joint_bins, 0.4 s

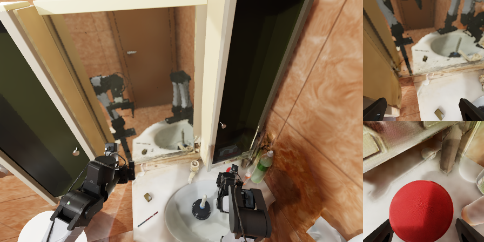R joints -9 96 19 44 18 9, 344 -333 32, 73 -42 -53, -48 -87 3, 78. L joints -23 53 67 -48 -19 -13, 280 176 316, 84 1 -54, 0 -100 -1, 92. Camera -69 -60 895, 71 -1 -71, -3 -100 -1

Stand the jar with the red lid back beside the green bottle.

127 135 130 134 127 128 198 128 128 128 128 128 128 255
